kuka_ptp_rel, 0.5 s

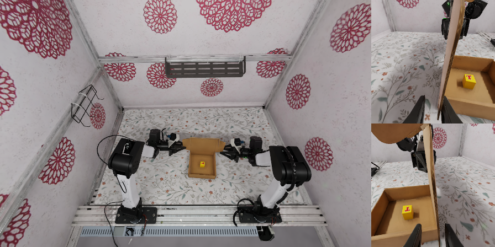R joints -3 102 31 34 -78 -33, 310 -156 102, 22 97 -13, 97 -23 -3, 30. L joints -12 114 47 35 69 30, 348 67 93, 9 -98 -19, -100 -9 -1, 23. Camera -126 41 891, 63 1 -78, -1 -100 -2

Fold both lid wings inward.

R: PTP_REL {A1 -0.05, A2 -0.04, A3 0.36, A4 -1.23, A5 -0.16, A6 -0.90}
R: GRIP(19.2)
L: PTP_REL {A1 0.04, A2 0.21, A3 -0.28, A4 1.30, A5 0.27, A6 -1.00}
L: GRIP(12.4)
